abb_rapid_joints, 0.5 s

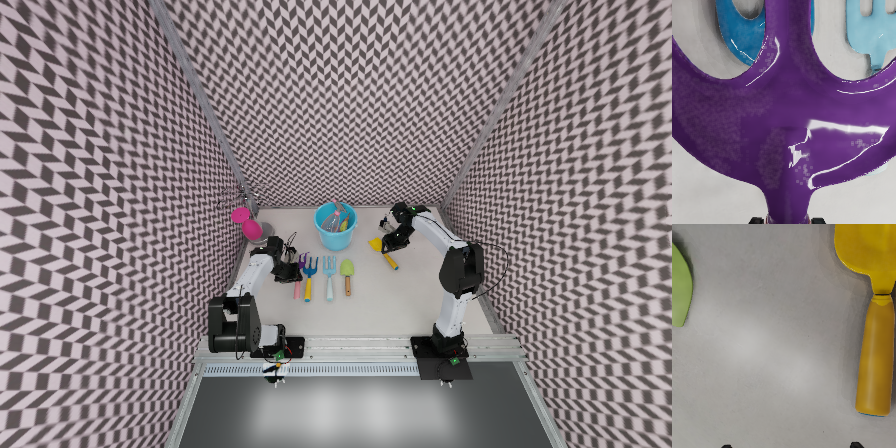R joints 15 112 99 -74 -18 -9, 356 -151 128, -6 31 -95, 41 -86 -31, 51. L joints 2 78 53 -59 24 2, 239 243 96, 8 -40 -91, -4 -92 40, 22. Camera -113 67 888, 64 1 -77, 0 -100 -2
T_ROB_R: MoveAbsJ [15.4,112.3,99.1,-74.1,-18.3,-9.0], vmax, fine, tool0;
T_ROB_R: g_MoveTo 50.7;
T_ROB_L: MoveAbsJ [1.8,78.5,52.7,-58.6,23.6,1.9], vmax, fine, tool0;
T_ROB_L: g_MoveTo 21.7;

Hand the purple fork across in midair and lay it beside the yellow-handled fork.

T_ROB_R: MoveAbsJ [17.5,122.6,113.2,-80.5,0.6,-10.6], vmax, fine, tool0;
T_ROB_R: g_MoveTo 50.2;
T_ROB_L: MoveAbsJ [1.7,83.9,53.2,-55.2,3.1,1.6], vmax, fine, tool0;
T_ROB_L: g_MoveTo 0.0;
